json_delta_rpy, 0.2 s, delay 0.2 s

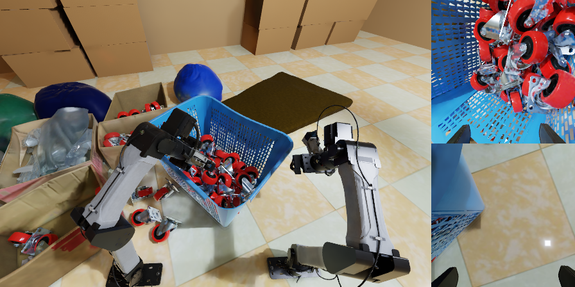R 279 -350 297, 46 2 -89, 1 -100 -2, 92. L 309 69 343, 46 -31 -84, -68 49 -55, 64. Camera -90 13 833, 68 -4 -73, -4 -100 1

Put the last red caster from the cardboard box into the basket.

{"left": {"grip": 0.70}}
